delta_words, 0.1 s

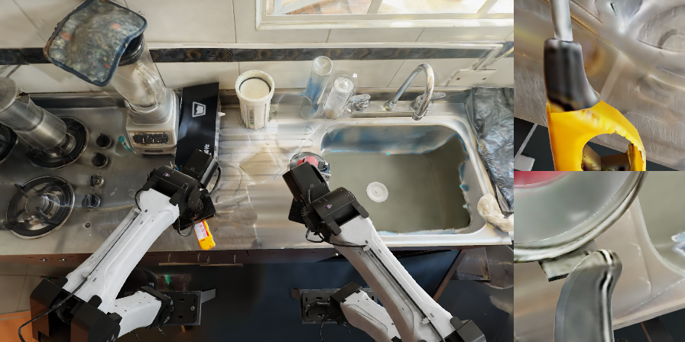R 136 699 166, 7 96 25, 96 0 -27, 26. L -153 725 156, -3 100 -1, 92 3 40, 41. Camera 841, 0 93 37, 100 0 0

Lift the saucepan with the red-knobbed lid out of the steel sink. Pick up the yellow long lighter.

R left 17 up 5 near 12 tipaway 4 ccw 3 tipright 1 close 26 L left 2 up 3 near 2 ccw 10 tipright 2 close 41
